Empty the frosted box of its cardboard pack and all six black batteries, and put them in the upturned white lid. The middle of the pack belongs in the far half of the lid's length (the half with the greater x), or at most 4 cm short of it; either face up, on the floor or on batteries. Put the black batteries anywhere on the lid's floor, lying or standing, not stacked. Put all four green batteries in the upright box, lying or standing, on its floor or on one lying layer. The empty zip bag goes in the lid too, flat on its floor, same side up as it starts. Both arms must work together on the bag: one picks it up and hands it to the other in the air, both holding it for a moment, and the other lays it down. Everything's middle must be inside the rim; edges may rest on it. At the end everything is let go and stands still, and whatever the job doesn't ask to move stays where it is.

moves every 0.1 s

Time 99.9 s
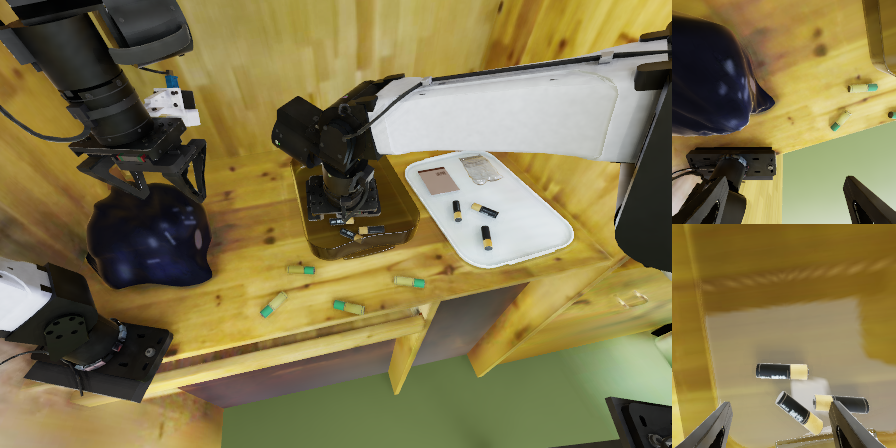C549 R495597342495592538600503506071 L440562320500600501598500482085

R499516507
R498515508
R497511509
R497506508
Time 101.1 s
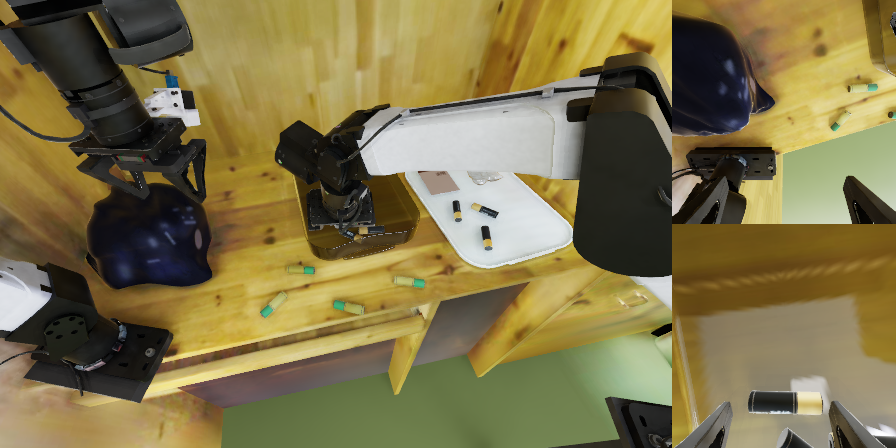C549 R493606344496592538600502505071 L440562320500600501598500482085

R500500504
R500500504
R500500503
R500501503
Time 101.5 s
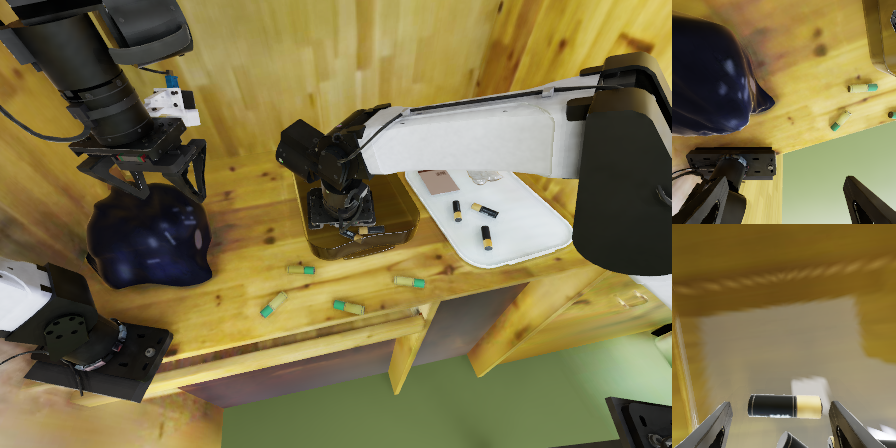C549 R493606345496592539600503505071 L440562320500600501598500482085

hold
hold
hold
hold
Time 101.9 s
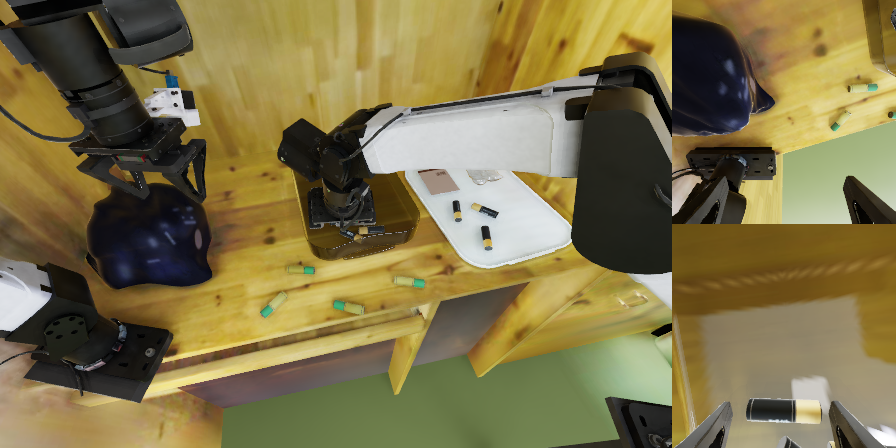C549 R493607346495592538600503506071 L440562320500600501598500482085

hold
R499499499500500500466
R500499499500500500466
R500500499500500500482
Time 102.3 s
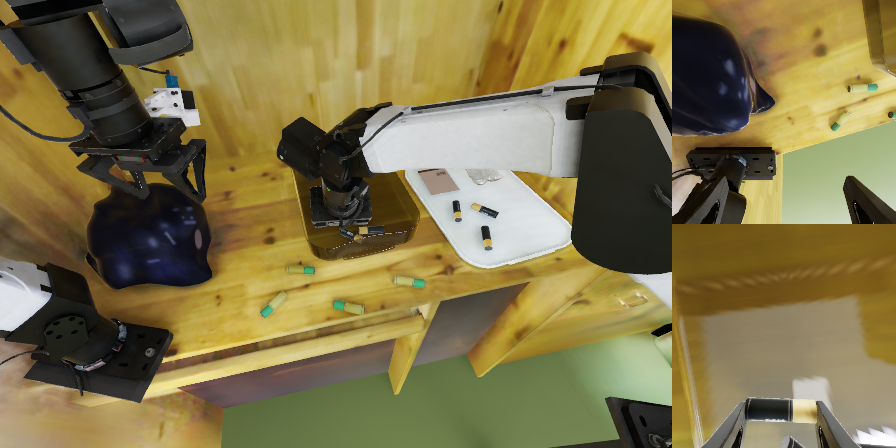C549 R493606346494592538600504506049 L440562320500600501598500482085

R502501499500500499489
R501501499500500499489
R501501499500500499489
R502501499
R502501499
R502501499
R502501499
R502501499
R502501500
R502501500
R502501500
R502501499
R502501499
hold
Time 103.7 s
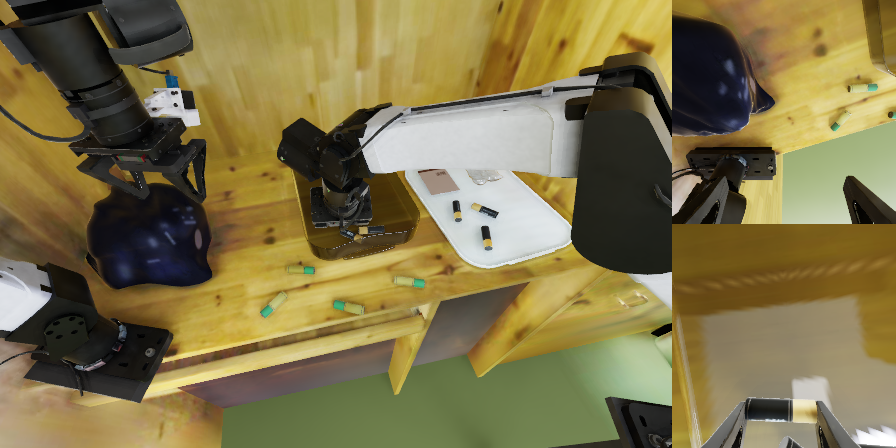C549 R493606346494592538600504506049 L440562320500600501598500482085

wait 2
R502493500
R502486500
R505474500500501500490
R507461501500502500490
R512451502500505501490
R516442505501507503490
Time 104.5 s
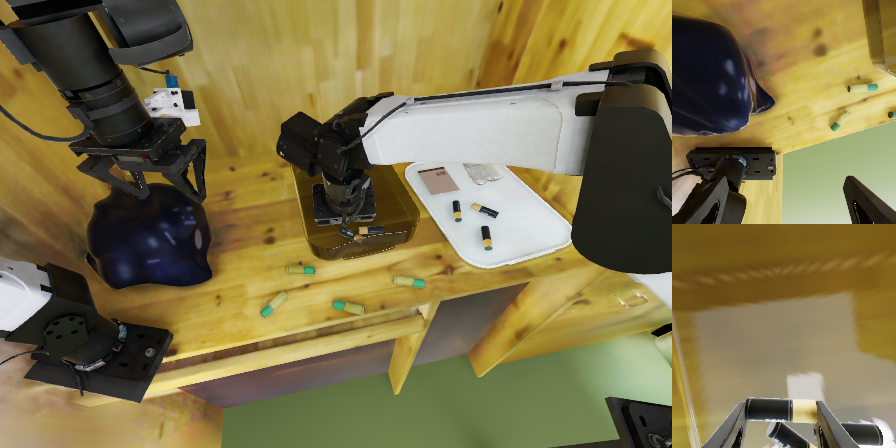C549 R496603344499594535600499505049 L440562320500600501598500482085

R525442506501510504490
R532442507502511505490
R537448507502513505490
R541457505501513504490
